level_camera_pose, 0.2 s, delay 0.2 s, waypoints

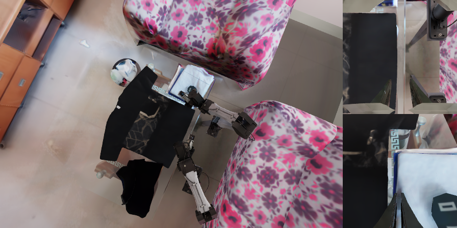R 92 1106 199, -54 77 33, 49 -3 87, 9. L 99 1024 -125, 17 91 37, 92 -1 -40, 39. Camera 1174, 0 100 8, 100 0 0
R523777300446577533549497587009 L525756219517591537592499460039

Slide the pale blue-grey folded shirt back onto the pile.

R522775299442576531547500588000 L525756219517591537591499460040
